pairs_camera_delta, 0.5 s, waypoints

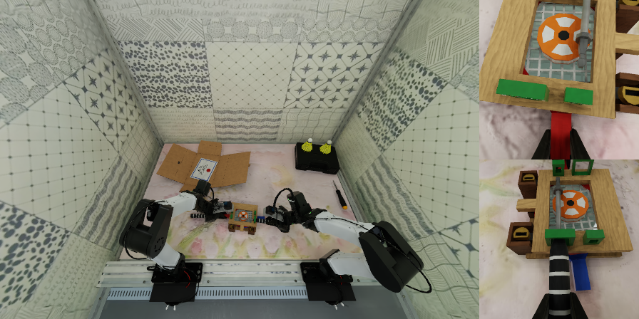R 135 292 812, -75 34 57, 13 -76 63, 18. L -75 277 849, 65 50 56, -3 76 -65, 16. Camera 859, 0 -63 -77

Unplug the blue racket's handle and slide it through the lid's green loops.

R: position x=-8 y=-3 z=+3 rotation rx=+0.3 ry=+0.3 rz=+0.5 grip=-16 | L: position x=+0 y=+0 z=+0 rotation rx=-0.3 ry=-0.4 rz=+0.0 grip=-12
